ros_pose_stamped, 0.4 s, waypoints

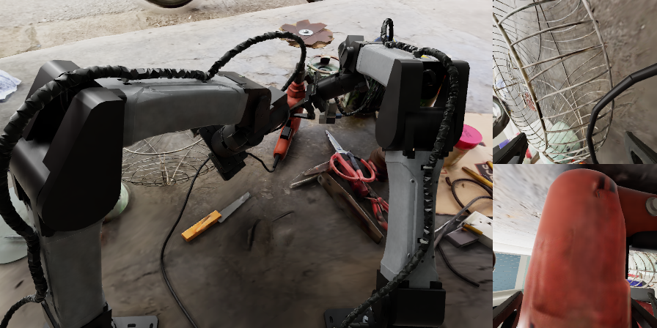R 534 -153 110, 26 78 -57, -96 25 -9, 92. L 345 68 113, 46 46 -76, -55 -52 -65, 93. Camera -68 -2 551, 65 -3 -76, -4 -100 1
right_pose: {position: {x: 0.5345, y: -0.1534, z: 0.1099}, orientation: {x: -0.560, y: 0.688, z: 0.248, w: 0.389}}
right_gripper: {position: 0.0923}
left_pose: {position: {x: 0.3447, y: 0.0679, z: 0.1133}, orientation: {x: -0.862, y: 0.367, z: -0.129, w: 0.324}}
left_gripper: {position: 0.0932}

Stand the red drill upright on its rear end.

right_pose: {position: {x: 0.5314, y: -0.1572, z: 0.0961}, orientation: {x: -0.557, y: 0.703, z: 0.248, w: 0.366}}
right_gripper: {position: 0.0931}
left_pose: {position: {x: 0.3614, y: 0.0808, z: 0.0875}, orientation: {x: -0.863, y: 0.365, z: -0.130, w: 0.323}}
